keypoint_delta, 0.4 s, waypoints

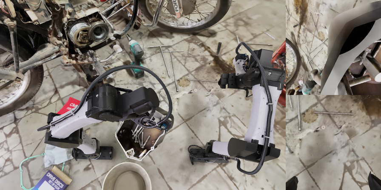R 402 642 424, 1 87 49, 100 1 -3, 92. L 33 568 265, 50 77 40, -41 62 -67, 5. Camera 960, 0 87 49, 100 0 0

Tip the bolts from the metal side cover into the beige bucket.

R500500500 L478468458547463500545464483
